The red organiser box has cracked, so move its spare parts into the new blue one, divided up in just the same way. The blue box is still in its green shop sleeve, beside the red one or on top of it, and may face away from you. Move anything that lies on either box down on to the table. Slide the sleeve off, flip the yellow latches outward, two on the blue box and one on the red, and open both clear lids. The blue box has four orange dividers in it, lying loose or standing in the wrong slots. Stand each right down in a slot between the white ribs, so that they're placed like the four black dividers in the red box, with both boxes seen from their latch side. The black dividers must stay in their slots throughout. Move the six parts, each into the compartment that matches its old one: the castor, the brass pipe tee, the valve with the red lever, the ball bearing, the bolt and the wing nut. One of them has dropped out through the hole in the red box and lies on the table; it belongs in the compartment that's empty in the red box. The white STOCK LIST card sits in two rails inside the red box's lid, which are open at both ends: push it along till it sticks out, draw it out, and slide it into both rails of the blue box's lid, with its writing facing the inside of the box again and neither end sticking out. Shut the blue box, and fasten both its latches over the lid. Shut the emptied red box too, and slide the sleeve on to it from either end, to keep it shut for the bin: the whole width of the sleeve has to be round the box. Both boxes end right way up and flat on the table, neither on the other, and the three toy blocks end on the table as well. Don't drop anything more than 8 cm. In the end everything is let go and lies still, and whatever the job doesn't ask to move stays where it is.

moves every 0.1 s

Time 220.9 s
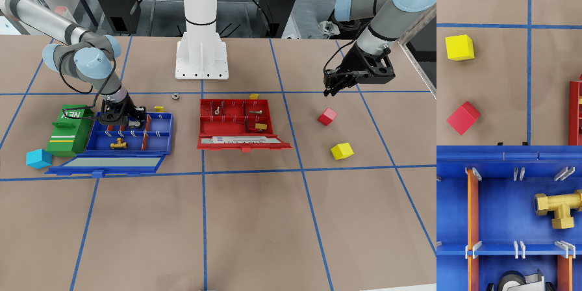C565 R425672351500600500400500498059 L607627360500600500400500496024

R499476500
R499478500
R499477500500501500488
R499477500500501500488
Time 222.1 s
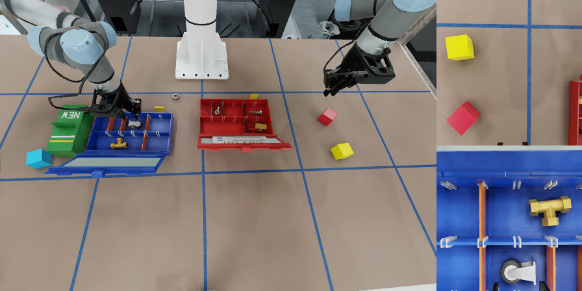C565 R425660351500600501400500498047 L607627360500600500400500496024

R499498500
hold
hold
hold
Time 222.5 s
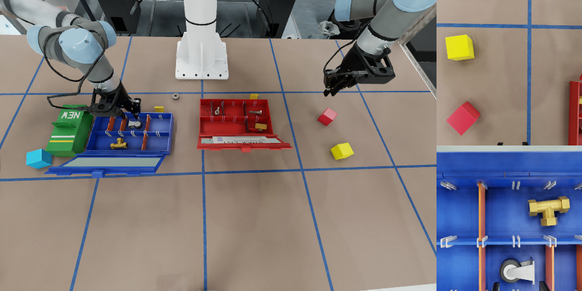C565 R424660351500600501400500498047 L607627360500600500400500496024

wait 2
R510503509
R534506533
R565510569500499501500
R593509607
R581506595
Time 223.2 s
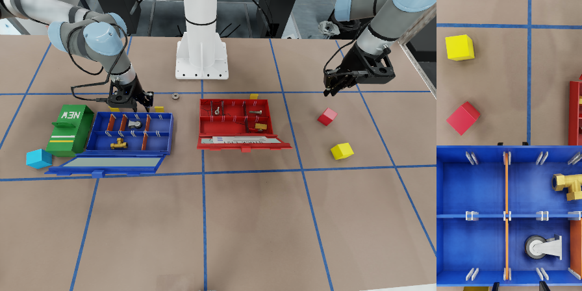C565 R437662364499600500400499498047 L607627360500600500400500496024

R586501613500498500500
R562498585
R561494591
R550493579500499499500
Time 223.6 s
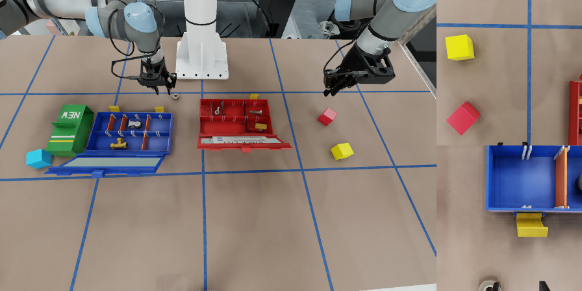C565 R454662387499600500400499496047 L607627360500600500400500496024

R536494559
R524495540
R513497522
R507498512
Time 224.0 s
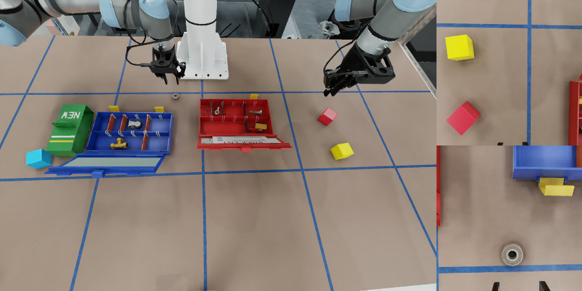C565 R460661398499600500400499496047 L607627360500600500400500496024

R504499506
R502499503
R502499502
hold
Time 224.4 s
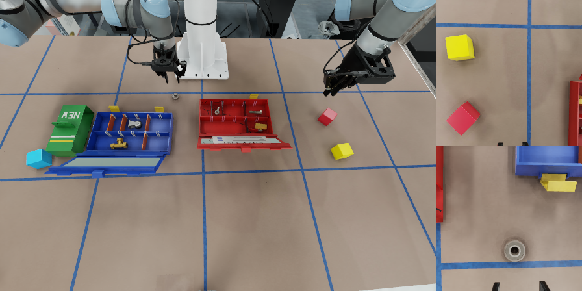C565 R461660399499600500400500496047 L607627360500600500400500496024

hold
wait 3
R500504494
R500508490
R500512485
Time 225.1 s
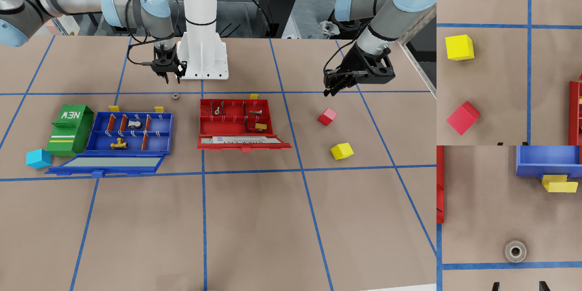C565 R461661399500600500400500496047 L607627360500600500400500496024

R501515483
R501516481
R501514484
R501516488
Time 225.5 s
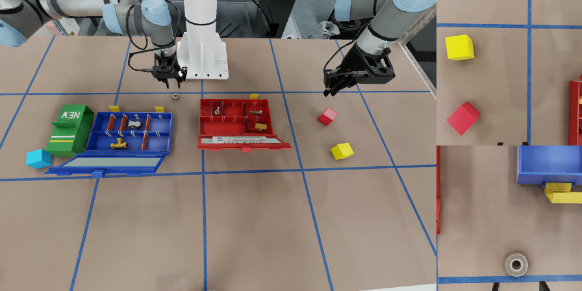C565 R462664395500600500400500496047 L607627360500600500400500496024

R500519492
R500521496
R500520498
R500521499
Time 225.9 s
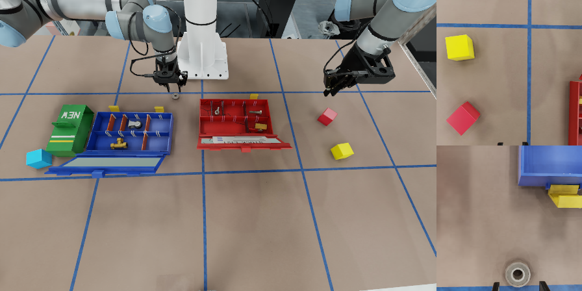C565 R462668393500600500400500496047 L607627360500600500400500496024

R499522499
R499524500
R499522500
R498518500
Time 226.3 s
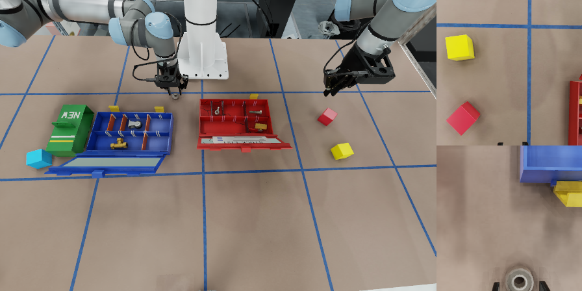C565 R462673393500600500400500496047 L607627360500600500400500496024

R498515500
R498512500
R499510501
R499508501
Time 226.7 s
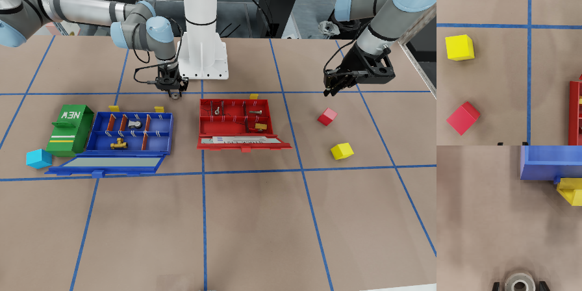C565 R462676393500600500400500496047 L607627360500600500400500496024

R499506501
R499503500500500500460
R499502500500500500460
R499501500500500500460
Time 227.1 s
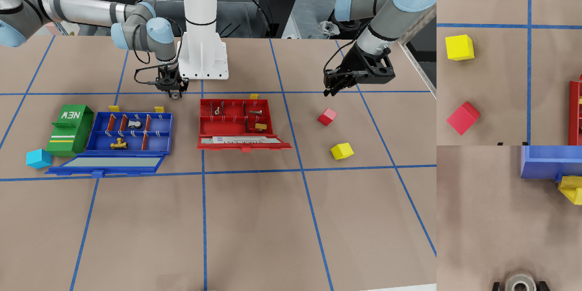C565 R462677393500600500400500496040 L607627360500600500400500496024

hold
R499496500500500500467
R498492500500500500468
R498486500500500500468
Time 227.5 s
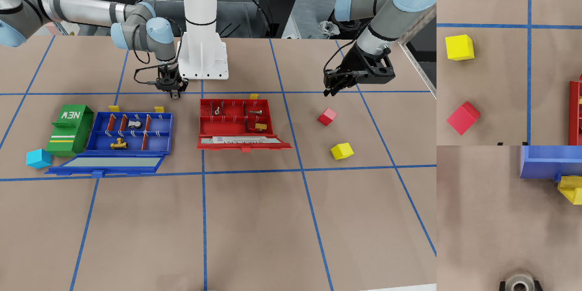C565 R462676393500600500400500496033 L607627360500600500400500496024

R499480500
R499477500
R500475499
R500475499
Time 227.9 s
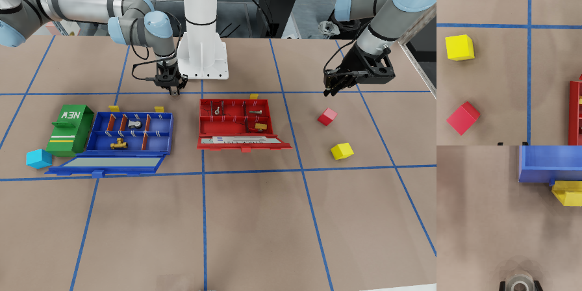C565 R462672393500600500400500496033 L607627360500600500400500496024

R500479499
R500478499
R500477500
R500476500
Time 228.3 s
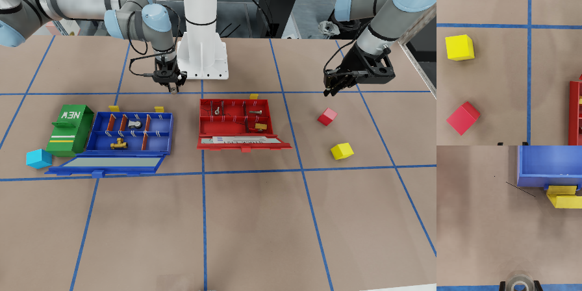C565 R462667393500600500400500496033 L607627360500600500400500496024

R500475500
R501474500
R501478499
R501484499
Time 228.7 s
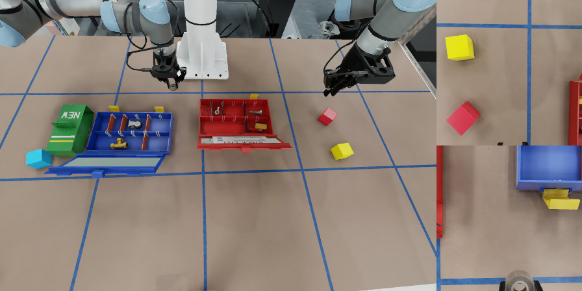C565 R462661393500600500400500496033 L607627360500600500400500496024

R501489499
R500494499
R500496499
R500497500
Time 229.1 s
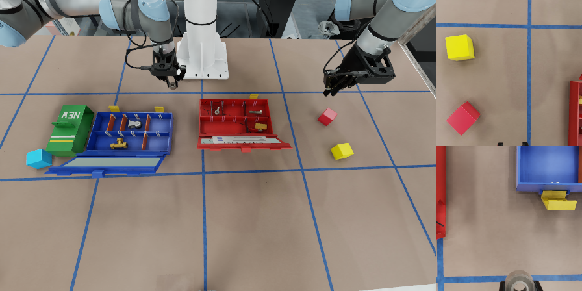C565 R462659393500600500400500496033 L607627360500600500400500496024

R500498500
hold
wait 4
R498501498500501500490
R493502492500505500490
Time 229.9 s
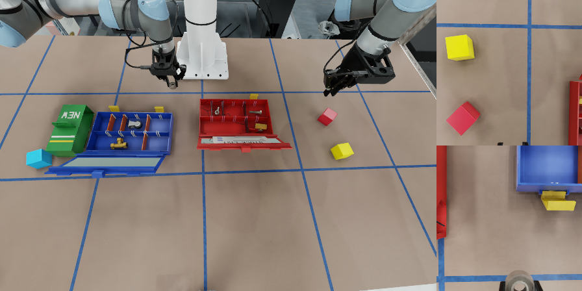C565 R462659393500600500400500496033 L607627360500600500400500496024

R484504484500512501490
R474507474500520501490
R462509464500528501490
R451511455499536501490
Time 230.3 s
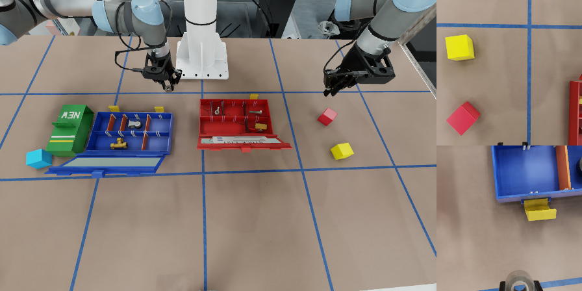C565 R456660388500600500401500510033 L607627360500600500400500496024

R440511448499543501490
R430510444499549501490
R422508441499553501490
R416506441500556501490
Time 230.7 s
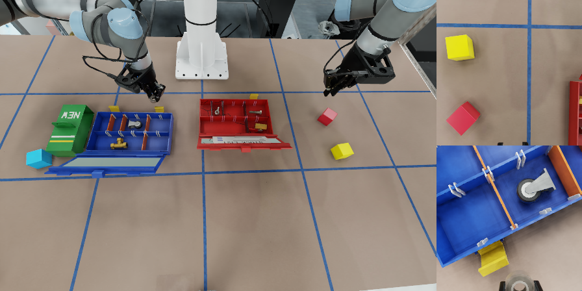C565 R441662374499600500412499547033 L607627360500600500400500496024

R412503442500558501490
R409501445500559500490
R409498450499558500490
R412496456499556499490
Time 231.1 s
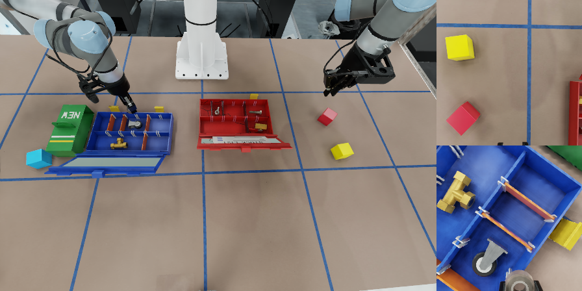C565 R420662361499600500444499583033 L607627360500600500400500496024

R417494462499552499490
R424493469500547499490
R433493475500541499490
R445494481500534499490
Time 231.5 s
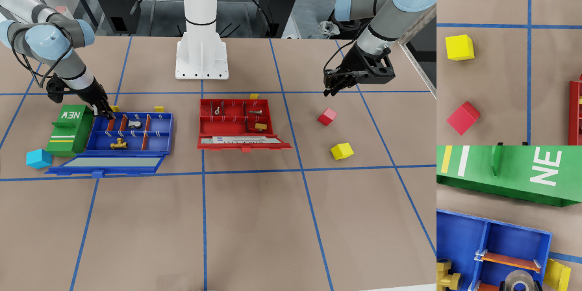C565 R402660353500600500481500598033 L607627360500600500400500496024

R459496487500525499490
R474498492500516500490
R484499496500509500490
R491500498500505500490
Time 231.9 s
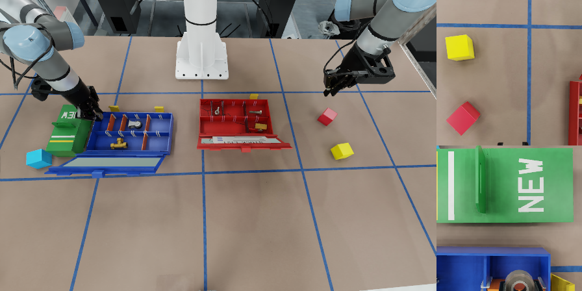C565 R394659350500600500497500600033 L607627360500600500400500496024

R495501499
R497501499
R498501500
hold
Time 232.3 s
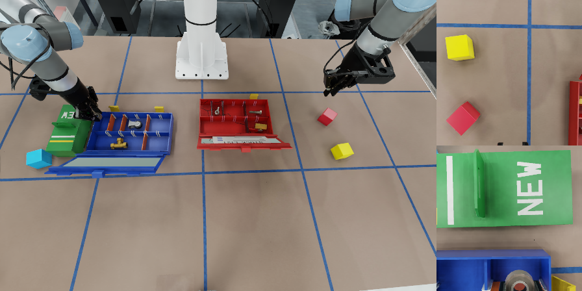C565 R394659350500600500499500600033 L607627360500600500400500496024

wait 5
R501506500
R501512499
R502518499
R503518499
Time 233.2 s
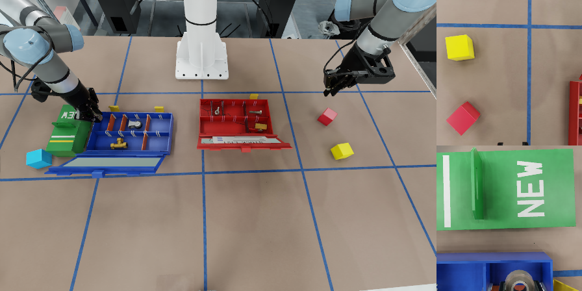C565 R393662350500600500499500600033 L607627360500600500400500496024

R503520500
R502521500
R502523500
R502524500
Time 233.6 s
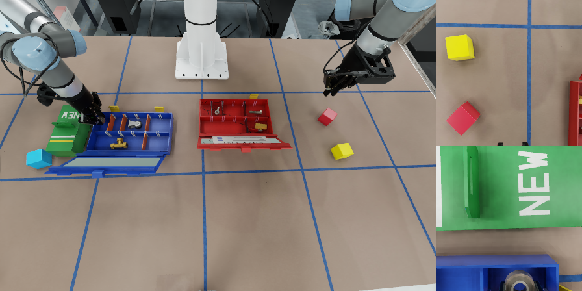C565 R393667350500600500499500600033 L607627360500600500400500496024

R502524500
R501524500
R501520500
R501516500
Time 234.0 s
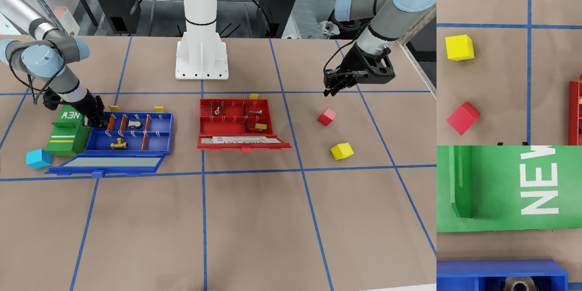C565 R393672350500600500499500600033 L607627360500600500400500496024

R502512500
R502509500
R502508500
R502506500
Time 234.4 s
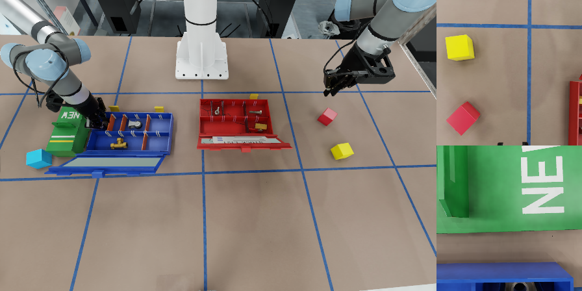C565 R393675350500600500499500600033 L607627360500600500400500496024

R501504500
R501502500500500500514
R501500500500500500507
R502499500500500500507
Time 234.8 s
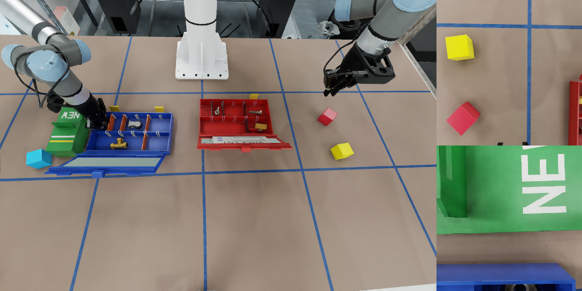C565 R393676350500600500499500600033 L607627360500600500400500496024

R502499500500500500507
R501493500500500500506
R501487500
R502481500
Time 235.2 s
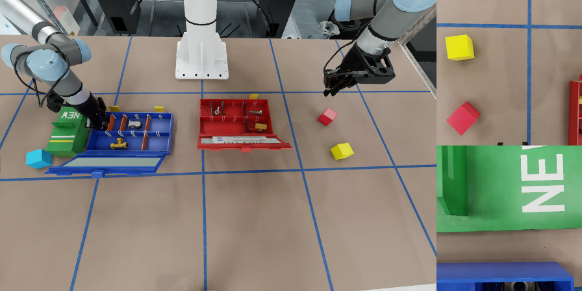C565 R394675350500600500499500600040 L607627360500600500400500496024

R501481499
R500479500
R500478500
R500476500
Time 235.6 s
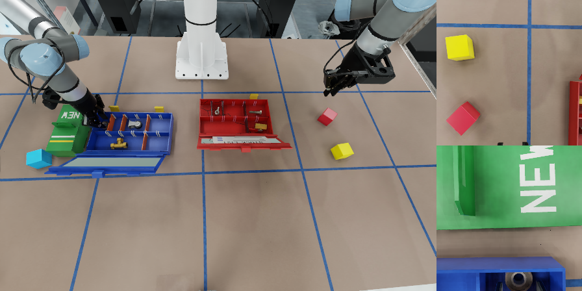C565 R394670350500600500499500600040 L607627360500600500400500496024

R500479500
R500478500
R500478500
R500483500
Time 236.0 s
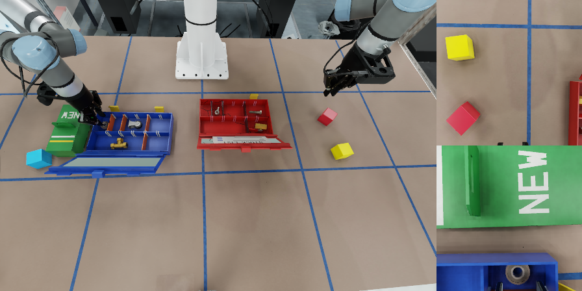C565 R394665350500600500499500600040 L607627360500600500400500496024

R500488500
R500493500
R500496500
R500498500
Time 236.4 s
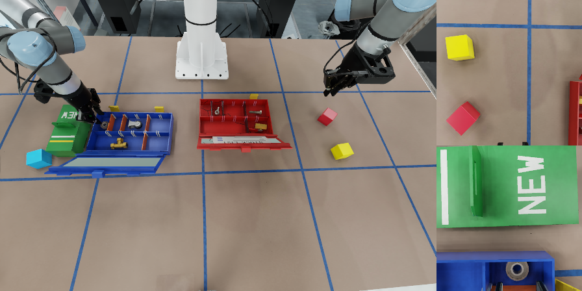C565 R394663350500600500499500600040 L607627360500600500400500496024

hold
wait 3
R500493499
R502473496
R502445494
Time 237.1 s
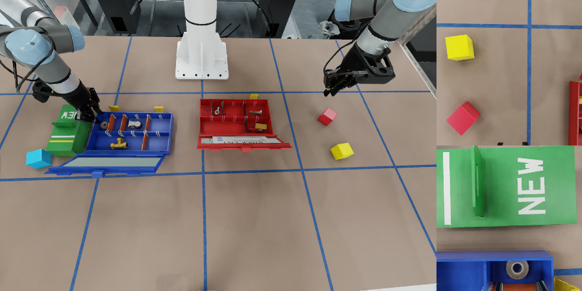C565 R394660350500600500499500600040 L607627360500600500400500496024

R502418494
R501400497
R499398502
R497414504
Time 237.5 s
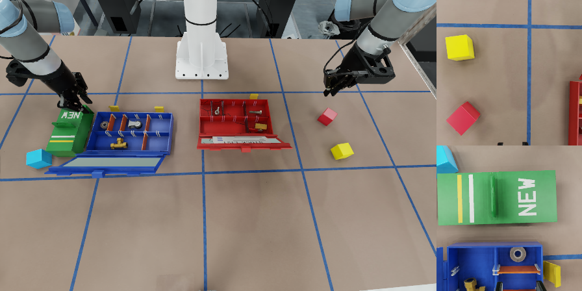C565 R394639349500600500499500600040 L607627360500600500400500496024

R497440505
R498463504
R499481502
R500490501
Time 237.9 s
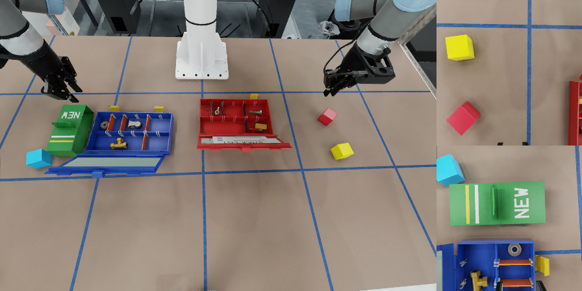C565 R393628350500600500499500600040 L607627360500600500400500496024

R501495500
R501498500
hold
hold
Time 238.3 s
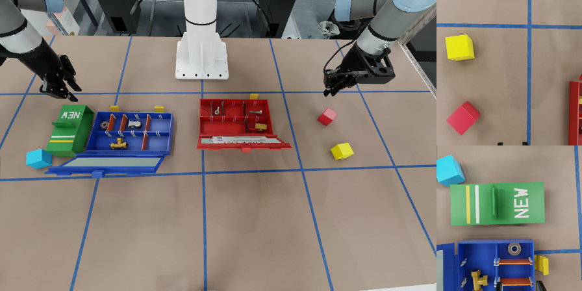C565 R393627350500600500499500600040 L607627360500600500400500496024

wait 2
R505503497
R518511489
R538523478
R563535466500501501500
R591544457499502500500
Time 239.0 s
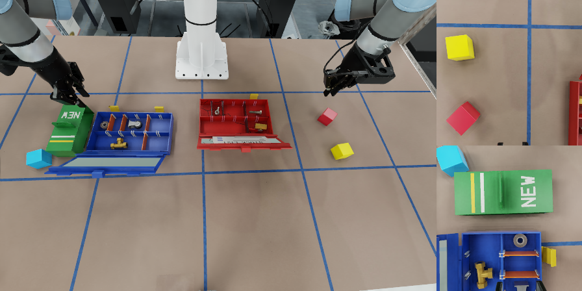C565 R401631345500600500499500600040 L607627360500600500400500496024

R616549453
R597539463
R612536466499502499500
R623532471
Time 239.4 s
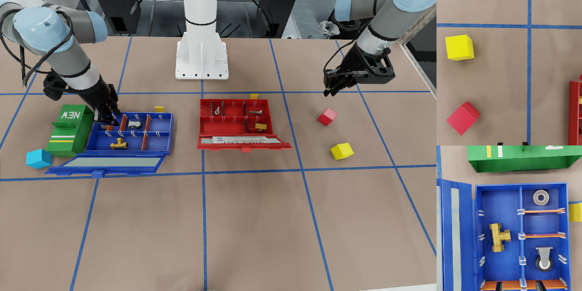C565 R426642335500600499501501600040 L607627360500600500400500496024

R599524479
R609521483500502498500
R608517488
R604513492500502498500
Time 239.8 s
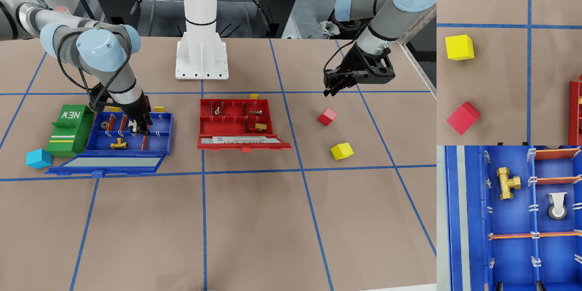C565 R452647330502600499502501600040 L607627360500600500400500496024

R587509495
R561506498
R537503500
R519502500
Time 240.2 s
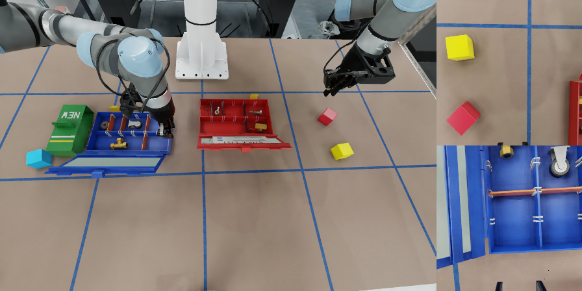C565 R469648329503600499503501600040 L607627360500600500400500496024

R509502501
R504501501
R502501501
hold
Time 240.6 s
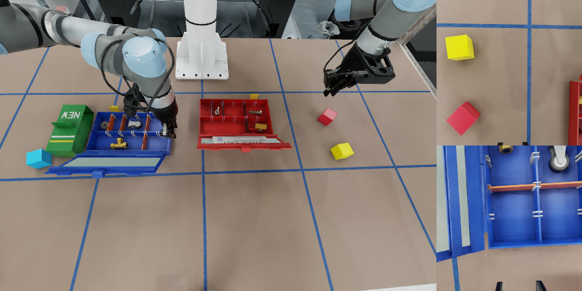C565 R471649329503600499503501600040 L607627360500600500400500496024

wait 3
R506501500
R526501500500501499500
R557499502
R592496507500502498500
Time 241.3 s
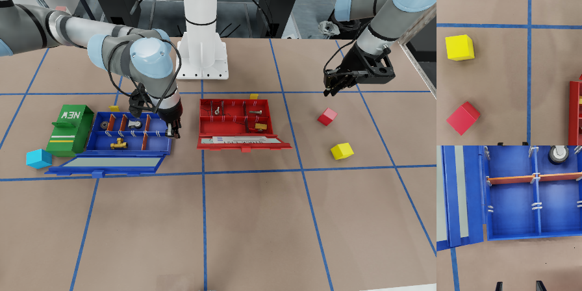C565 R477649330503600499504501600040 L607627360500600500400500496024

R625490514500503497500
R606490513500502498500
R623482521500503497500
R635473529500503497500
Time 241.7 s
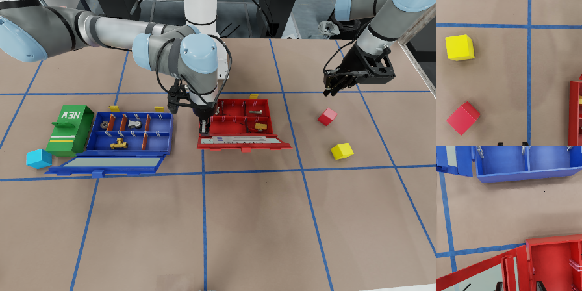C565 R504647333505600499506501600040 L607627360500600500400500496024

R610476526500502497500
R622467534500503497500
R623459540500503496500
R597466533500502497500
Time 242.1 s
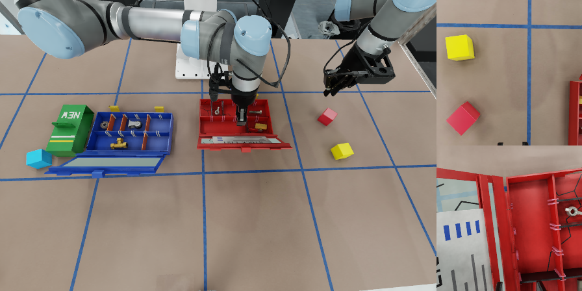C565 R533640340507600499508501600040 L607627360500600500400500496024

R596461537501502497500
R584462535501502497500
R569467530
R548475522
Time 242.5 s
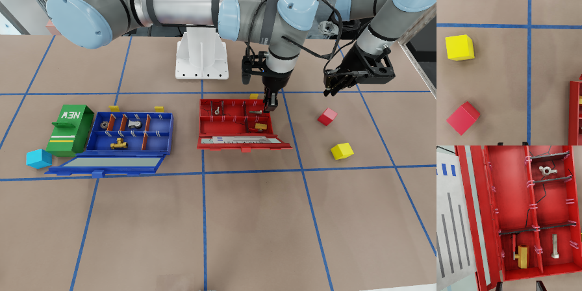C565 R554631349510600499510500600040 L607627360500600500400500496024

R530484514
R516491507
R508495504
R504497502
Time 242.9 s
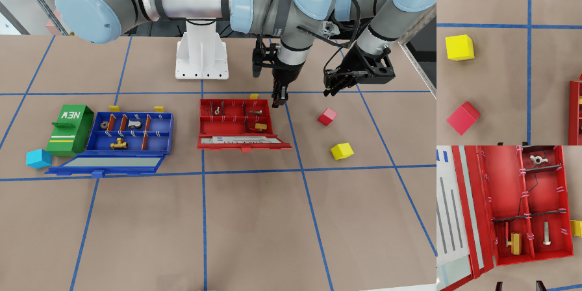C565 R559629351510599499510500599040 L607627360500600500400500496024

R502498501
hold
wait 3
R500511499
R503537498
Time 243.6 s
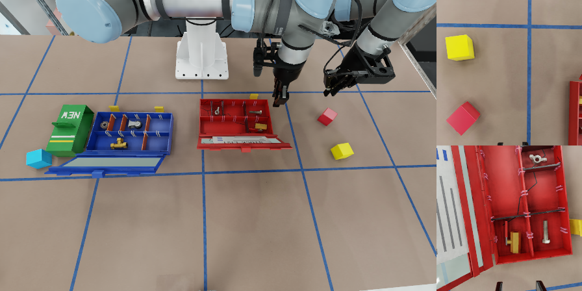C565 R560629351510599499510500599040 L607627360500600500400500496024

R504570497
R502600498
R497613500
R493603501
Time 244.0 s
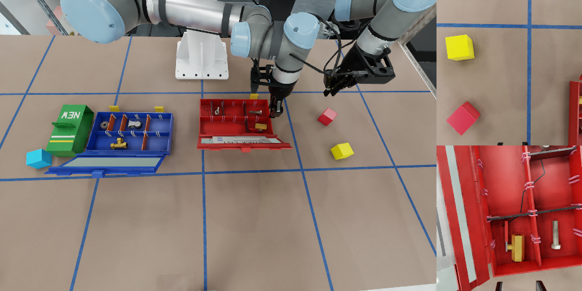C565 R561648351511599499510500599040 L607627360500600500400500496024

R493575502
R493548502
R495527501
R496515501
